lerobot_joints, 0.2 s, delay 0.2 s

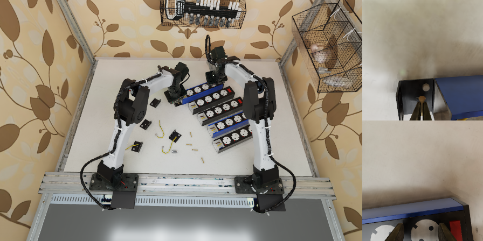R joints 18 136 115 -44 0 0, 533 -132 59, 39 13 -91, 31 -95 0, 40. L joints -31 135 108 -52 1 -57, 431 50 20, 16 -11 -98, 43 -89 17, 4. Camera -184 17 884, 50 1 -87, 2 -100 0
{"right_j1.pos": 18.0, "right_j2.pos": 135.5, "right_j3.pos": 114.8, "right_j4.pos": -44.5, "right_j5.pos": 0.3, "right_j6.pos": 0.1, "right_grip.pos": 43, "left_j1.pos": -30.7, "left_j2.pos": 134.7, "left_j3.pos": 108.4, "left_j4.pos": -51.8, "left_j5.pos": 0.6, "left_j6.pos": -56.8, "left_grip.pos": 4}

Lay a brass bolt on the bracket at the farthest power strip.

{"right_j1.pos": 18.0, "right_j2.pos": 136.1, "right_j3.pos": 114.6, "right_j4.pos": -45.3, "right_j5.pos": 0.4, "right_j6.pos": 0.1, "right_grip.pos": 42, "left_j1.pos": -30.7, "left_j2.pos": 134.6, "left_j3.pos": 108.2, "left_j4.pos": -51.4, "left_j5.pos": 0.7, "left_j6.pos": -56.7, "left_grip.pos": 17}
